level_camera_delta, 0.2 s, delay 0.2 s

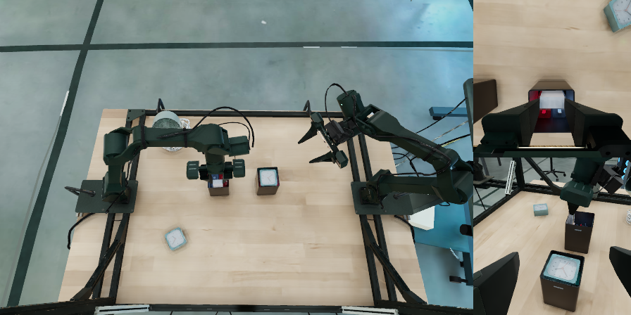R 227 806 384, -87 34 -37, -39 0 92, 69. L -59 923 325, 2 98 -22, -100 1 -4, 33. Camera 1056, 1 91 41, 100 -1 0

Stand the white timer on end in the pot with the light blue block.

R500500500500500500501 L500524501500500500467
